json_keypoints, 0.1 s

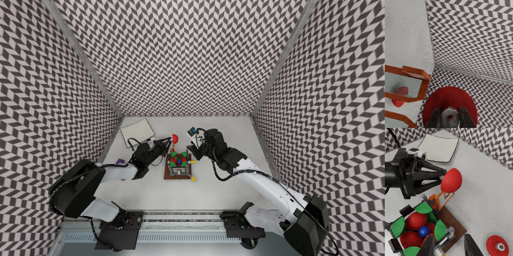R 297 -42 245, 54 65 -53, 76 -65 -1, 30. L 378 86 171, 81 -57 -15, 22 7 97, 19. Camera -45 -55 799, 63 1 -77, 0 -100 -1
{"right": {"points": [231.5, -120.3, 309.4, 277.5, -26.2, 245.7, 315.8, -58.5, 245.3]}, "left": {"points": [280.8, 153.6, 188.7, 382.6, 87.1, 189.9, 373.8, 84.5, 151.9]}}

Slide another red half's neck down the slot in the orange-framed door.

{"right": {"points": [231.5, -120.3, 309.4, 277.4, -26.0, 245.7, 315.9, -58.6, 245.3]}, "left": {"points": [279.8, 156.2, 171.3, 378.7, 87.6, 163.3, 372.5, 86.2, 138.9]}}
